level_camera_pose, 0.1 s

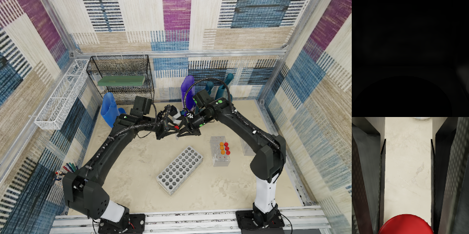R 4 643 425, -79 59 -19, -22 1 97, 20. L -8 601 421, 84 52 19, 22 -1 -97, 21. Camera 887, -1 78 63, 100 1 0
R501661356421559481478501597020 L498650355584552519522499403021

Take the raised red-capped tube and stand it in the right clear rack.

R501661356421559481478501597010 L498650355583552519522499403034
